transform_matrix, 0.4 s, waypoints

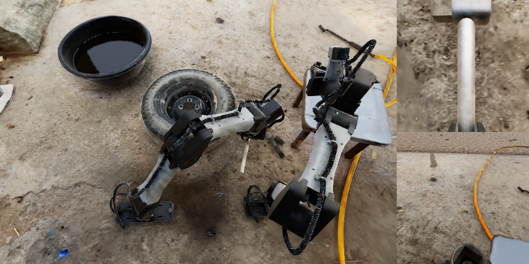R 334 -349 353, 98 -2 -19, -1 -100 3, 22. L 284 -185 65, 37 -15 -92, -33 -95 2, 13. Camera -181 39 879, 50 -2 -86, -5 -100 -1
right matrix: 0.187 -0.010 0.982 0.334 0.027 -1.000 -0.016 -0.349 0.982 0.029 -0.187 0.353; gripper: 0.022
left matrix: 0.871 -0.325 0.369 0.284 -0.291 -0.945 -0.148 -0.185 0.397 0.021 -0.918 0.065; gripper: 0.013

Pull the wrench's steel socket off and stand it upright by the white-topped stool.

right matrix: 0.184 -0.017 0.983 0.335 0.010 -1.000 -0.019 -0.350 0.983 0.014 -0.184 0.354; gripper: 0.000
left matrix: 0.833 -0.262 0.488 0.299 -0.235 -0.965 -0.118 -0.186 0.502 -0.016 -0.865 0.033; gripper: 0.000
